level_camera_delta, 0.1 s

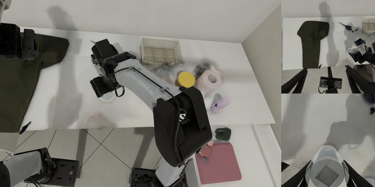R -27 616 328, -16 96 22, 83 1 55, 72. L -250 380 291, 1 88 47, 100 -2 3, 93. Camera 699, 16 88 45, 98 -18 0

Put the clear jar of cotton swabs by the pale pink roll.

R538482491505511502460 L500500500500500500501
